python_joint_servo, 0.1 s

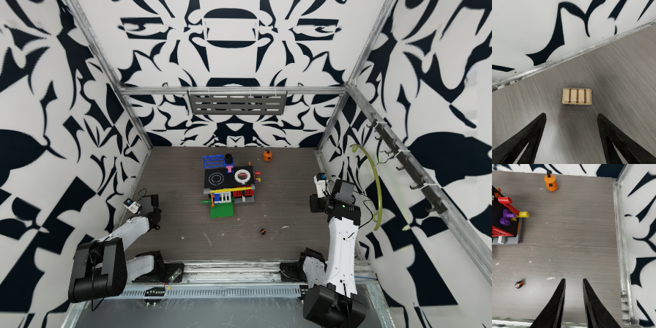R joints -23 52 53 -55 -17 -22, 238 -349 208, 62 4 -78, 7 -100 0, 25. L joints 8 69 22 -12 -35 -43, 229 433 53, 33 62 -71, 88 -48 -1, 77. Camera -129 -46 891, 63 -2 -77, -1 -100 1
right.servo_j([-0.401, 0.908, 0.918, -0.966, -0.294, -0.380])
right.gripper.move(0.025)
left.servo_j([0.146, 1.210, 0.384, -0.212, -0.611, -0.748])
left.gripper.move(0.077)

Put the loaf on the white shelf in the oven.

left.servo_j([0.192, 1.300, 0.375, -0.039, -0.557, -0.661])
left.gripper.move(0.078)
